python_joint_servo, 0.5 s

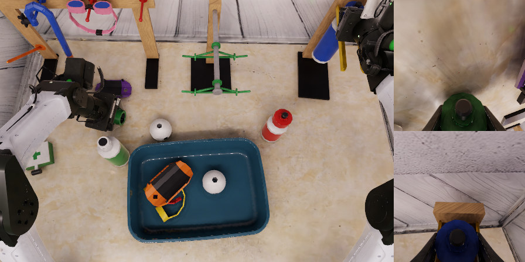R joints -6 128 117 -13 -3 -1, 652 -376 246, 92 -6 -40, -7 -100 -2, 47. L joints -2 124 92 -45 16 -80, 454 238 27, 19 -29 -94, 94 -22 26, 47. Camera 154 -4 754, 34 1 -94, 2 -100 0
right.servo_j([-0.108, 2.236, 2.036, -0.218, -0.051, -0.011])
right.gripper.move(0.047)
left.servo_j([-0.042, 2.170, 1.604, -0.792, 0.281, -1.388])
left.gripper.move(0.047)

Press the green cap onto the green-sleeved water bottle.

right.servo_j([-0.107, 2.240, 2.052, -0.257, -0.044, -0.001])
right.gripper.move(0.044)
left.gripper.move(0.031)
